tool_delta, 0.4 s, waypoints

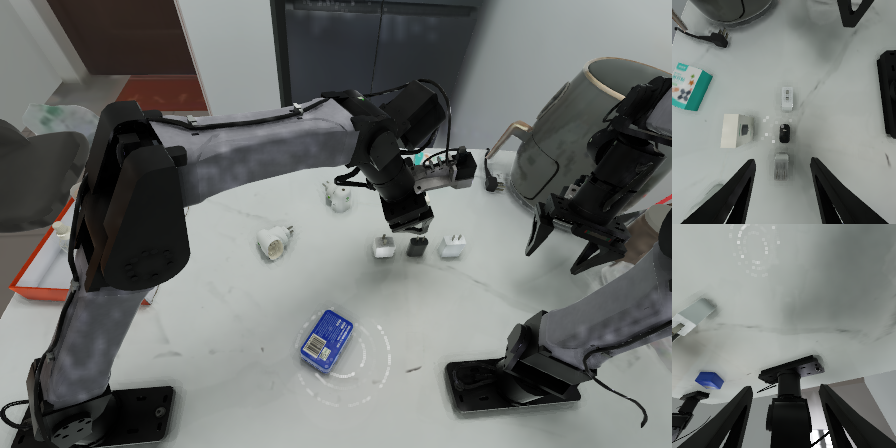R 376 437 276, -17 94 -29, 89 2 -45, 70. L 159 431 355, 54 83 9, 11 4 -99, 60. Camera 563, 3 79 61, 100 -4 0

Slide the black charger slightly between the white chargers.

R500500500500500500499 L425486420506493484510
